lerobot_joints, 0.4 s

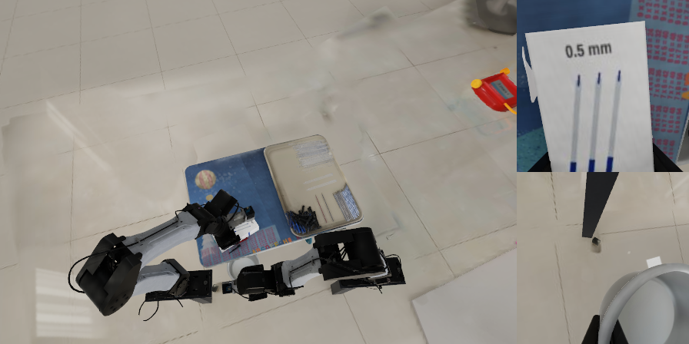R joints 93 116 49 9 10 -7, 3 106 -51, 14 53 -84, 98 7 21, 10. L joints -43 72 33 -35 10 23, 152 132 29, 8 -30 -95, -92 -38 4, 66. Camera -127 40 933, 50 -1 -87, -6 -100 -2
{"right_j1.pos": 93.4, "right_j2.pos": 115.9, "right_j3.pos": 48.9, "right_j4.pos": 9.0, "right_j5.pos": 10.0, "right_j6.pos": -6.8, "right_grip.pos": 10, "left_j1.pos": -42.5, "left_j2.pos": 72.5, "left_j3.pos": 33.1, "left_j4.pos": -35.3, "left_j5.pos": 9.6, "left_j6.pos": 23.3, "left_grip.pos": 70}

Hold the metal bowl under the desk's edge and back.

{"right_j1.pos": 92.8, "right_j2.pos": 117.3, "right_j3.pos": 48.0, "right_j4.pos": 11.0, "right_j5.pos": 9.1, "right_j6.pos": -7.6, "right_grip.pos": 1, "left_j1.pos": -42.2, "left_j2.pos": 74.0, "left_j3.pos": 34.2, "left_j4.pos": -34.2, "left_j5.pos": 11.4, "left_j6.pos": 33.9, "left_grip.pos": 68}
